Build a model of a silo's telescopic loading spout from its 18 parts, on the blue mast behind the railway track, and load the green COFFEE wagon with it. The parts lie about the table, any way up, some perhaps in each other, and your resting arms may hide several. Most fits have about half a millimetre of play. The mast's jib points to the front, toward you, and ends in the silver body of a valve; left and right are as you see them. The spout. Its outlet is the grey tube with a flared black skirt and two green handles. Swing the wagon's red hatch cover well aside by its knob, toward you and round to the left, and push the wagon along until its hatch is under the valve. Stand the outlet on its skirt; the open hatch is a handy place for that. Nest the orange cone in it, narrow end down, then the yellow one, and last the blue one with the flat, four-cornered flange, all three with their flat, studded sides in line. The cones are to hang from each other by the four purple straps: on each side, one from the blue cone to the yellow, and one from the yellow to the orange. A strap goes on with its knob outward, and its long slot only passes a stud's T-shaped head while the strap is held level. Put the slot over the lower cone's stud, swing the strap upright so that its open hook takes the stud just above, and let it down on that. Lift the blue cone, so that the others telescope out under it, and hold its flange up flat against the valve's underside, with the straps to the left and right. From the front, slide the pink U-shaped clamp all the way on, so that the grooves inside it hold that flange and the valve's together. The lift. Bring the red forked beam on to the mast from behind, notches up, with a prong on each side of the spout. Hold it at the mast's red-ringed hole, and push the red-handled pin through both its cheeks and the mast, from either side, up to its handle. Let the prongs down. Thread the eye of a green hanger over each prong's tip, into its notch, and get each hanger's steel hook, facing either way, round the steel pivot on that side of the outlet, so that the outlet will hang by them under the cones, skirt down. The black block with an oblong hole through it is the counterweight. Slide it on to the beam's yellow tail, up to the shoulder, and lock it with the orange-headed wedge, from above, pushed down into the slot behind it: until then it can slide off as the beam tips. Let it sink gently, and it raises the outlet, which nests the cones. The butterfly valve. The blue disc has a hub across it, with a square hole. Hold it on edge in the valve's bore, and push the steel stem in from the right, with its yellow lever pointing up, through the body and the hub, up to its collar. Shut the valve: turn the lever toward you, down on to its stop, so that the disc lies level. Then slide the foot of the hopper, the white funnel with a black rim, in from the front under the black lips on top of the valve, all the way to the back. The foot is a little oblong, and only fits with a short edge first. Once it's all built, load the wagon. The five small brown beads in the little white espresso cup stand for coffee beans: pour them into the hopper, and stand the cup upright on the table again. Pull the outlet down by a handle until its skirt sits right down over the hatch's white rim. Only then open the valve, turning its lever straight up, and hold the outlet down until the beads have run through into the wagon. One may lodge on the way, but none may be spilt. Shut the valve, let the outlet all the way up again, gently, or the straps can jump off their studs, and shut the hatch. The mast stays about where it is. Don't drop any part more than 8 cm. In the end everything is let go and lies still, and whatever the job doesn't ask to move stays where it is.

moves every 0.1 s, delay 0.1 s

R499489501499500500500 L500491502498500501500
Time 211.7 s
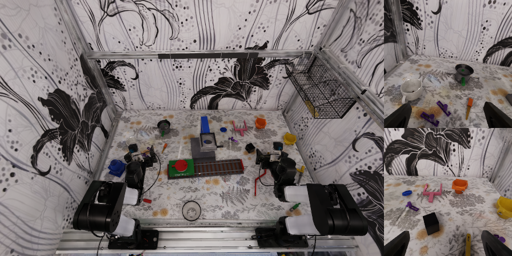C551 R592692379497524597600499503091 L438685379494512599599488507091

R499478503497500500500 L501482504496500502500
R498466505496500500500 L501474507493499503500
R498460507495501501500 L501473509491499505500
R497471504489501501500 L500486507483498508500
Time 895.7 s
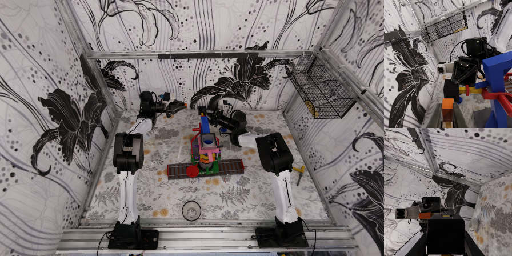C551 R512668422412483545497595531040 L492654421600500509508534406012

R499504486502496500490
R498505485502495499490
R497505484502495499490
R496505485502495499490
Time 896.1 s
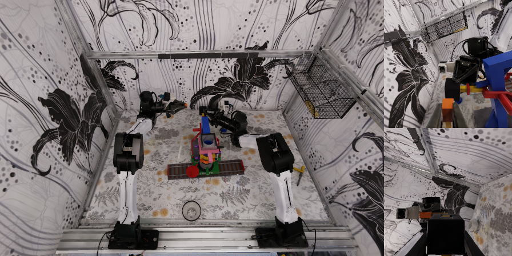C551 R513668421413483546498595531040 L492654421600500509508534406012

R496505486502494499490
R495505486502494499490
R495505486502494499490
R495505486502494499490
R494505486502493499490
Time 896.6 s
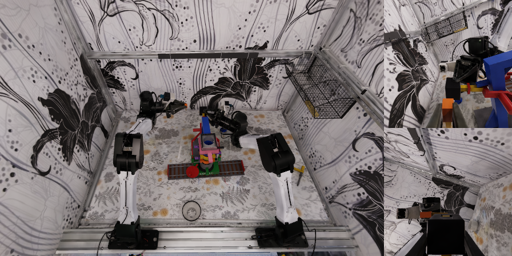C551 R513668421413483547498595531040 L492654421600500509508534406012

R494505487502493499490
R494505487502493499490
R494505487502493499490
R494505486502493499490
R494505487502493499490
R494505487502493499490
R494505486502493499490
R494505487502493499490
R494505487502493499490
R495504488502493499490
R495503490502493499490
R495502492502493499490
R495501494502493499490
R496500496503493499490
R496499497503493499490
R496497499503494500490
R496496500503494500490
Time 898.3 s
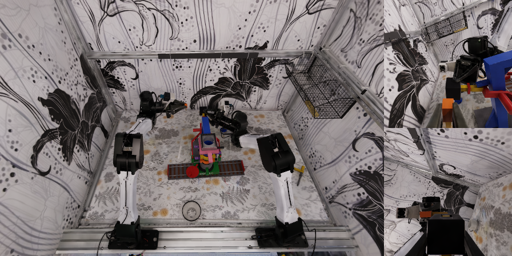C551 R513668421413484546499595531040 L492654421600500509508534406012

R496496500503495501490
R496496500504495501490
R496497499504495501490
R497497499504494501490
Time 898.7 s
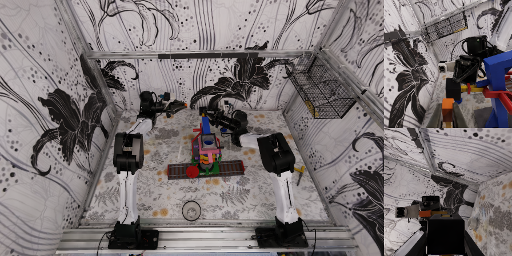C551 R513668421412485544499595531040 L492654421600500509508534406012

R497497498504495502490
R496497497505496502490
R496497496504497502490
R497498496504498503490
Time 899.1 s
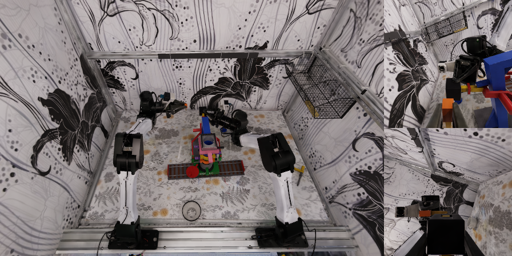C551 R513668421411485544499595531040 L492654421600500509508534406012

R498498496503498502490
R498498495503497502490
R498499494503495502490
R498499494504495501490
R499499494504496502490
R498499493505497502490
R498500492504498503490
R499500492503498503490
R498500491503497502490
R498500491503496501490
R497500491503496501490
